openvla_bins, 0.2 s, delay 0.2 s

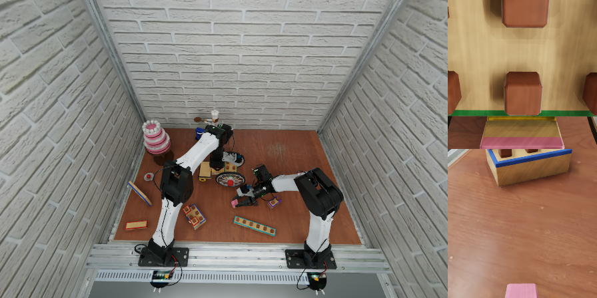R 61 258 885, -87 48 11, -33 -74 58, 30. L -32 87 914, -1 59 81, -4 81 -59, 31. Camera 889, 1 -62 -79

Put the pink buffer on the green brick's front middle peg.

128 131 132 128 128 128 0 128 131 131 128 128 128 0
